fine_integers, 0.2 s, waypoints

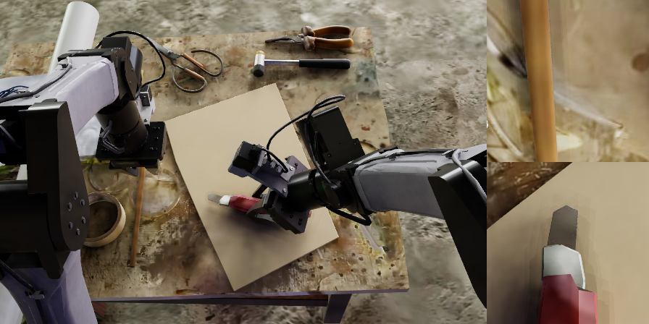R 316 60 21, 11 73 -68, 96 -25 -11, 32. L 382 251 25, 0 1 -100, 3 -100 -1, 31. Camera -19 13 720, 51 9 -86, 4 -100 -8
31586,5990,2136,-19746,-14559,-7565,3163,38245,25116,2453,-31360,-494,-14,3110

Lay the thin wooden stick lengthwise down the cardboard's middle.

34542,208,6075,-20933,-11947,-5945,0,37553,25682,246,-31315,-1013,-89,3194
